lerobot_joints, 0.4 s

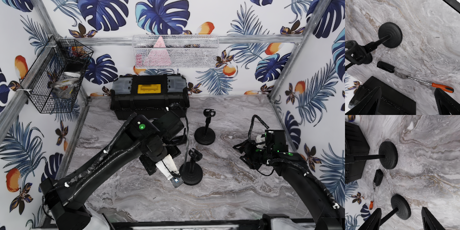R joints -1 64 41 -30 -26 51, 290 -238 134, 54 42 -73, -48 -56 -67, 58. L joints -50 88 98 -87 -1 98, 196 79 253, 17 -16 -97, -52 83 -22, 74. Camera -118 54 883, 64 -1 -77, -2 -100 0
{"right_j1.pos": -1.5, "right_j2.pos": 64.4, "right_j3.pos": 41.2, "right_j4.pos": -30.4, "right_j5.pos": -25.7, "right_j6.pos": 50.7, "right_grip.pos": 63, "left_j1.pos": -49.6, "left_j2.pos": 88.0, "left_j3.pos": 98.2, "left_j4.pos": -86.9, "left_j5.pos": -1.1, "left_j6.pos": 98.4, "left_grip.pos": 80}

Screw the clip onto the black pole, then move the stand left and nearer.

{"right_j1.pos": -1.5, "right_j2.pos": 64.4, "right_j3.pos": 41.2, "right_j4.pos": -30.4, "right_j5.pos": -25.7, "right_j6.pos": 50.7, "right_grip.pos": 63, "left_j1.pos": -47.8, "left_j2.pos": 83.0, "left_j3.pos": 95.9, "left_j4.pos": -86.6, "left_j5.pos": -0.6, "left_j6.pos": 100.0, "left_grip.pos": 81}
